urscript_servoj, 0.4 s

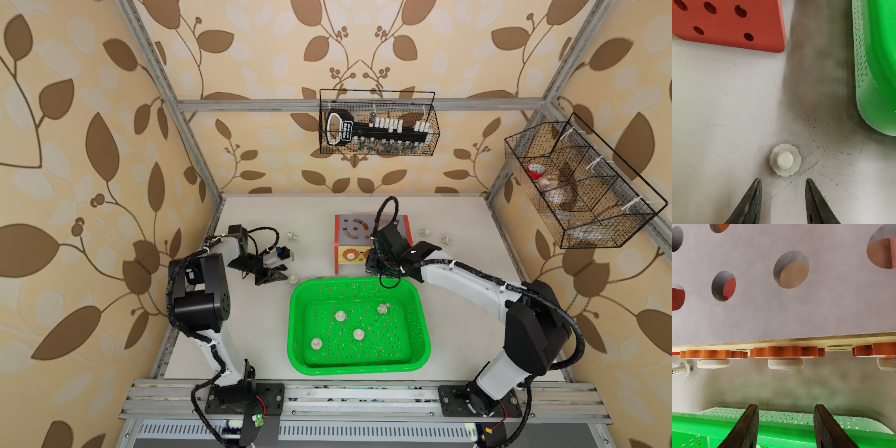R joints 40 96 72 -34 6 47, 338 -46 128, 47 27 -84, -7 -94 -34, 40. L joints 9 108 67 -48 45 90, 344 241 61, 13 -69 -71, -99 -16 -1, 32. Camera -112 57 875, 63 2 -77, 1 -100 -1
servoj([0.6943, 1.6784, 1.2608, -0.5876, 0.1015, 0.8247]) # right
rq_move(147) # right
servoj([0.1578, 1.8776, 1.1724, -0.8440, 0.7911, 1.5662]) # left
rq_move(167) # left

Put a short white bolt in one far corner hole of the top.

rq_move(148) # right
servoj([0.1131, 1.9052, 1.1176, -0.7256, 0.7867, 1.4956]) # left
rq_move(165) # left
